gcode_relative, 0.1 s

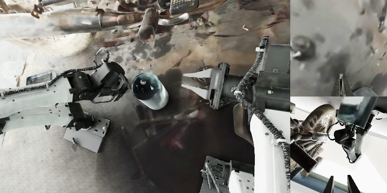R 198 -100 244, -3 99 -13, -94 -7 -32, 22. L 191 169 24, 38 -8 -92, 77 -53 36, 4. Camera 49 -192 712, 16 37 -92, 33 -90 -30

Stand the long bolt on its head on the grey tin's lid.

T2 G91 G1 X7.4 Y-1.4 Z8.4 A-1.3 B-5.2 C0.8 S0.0
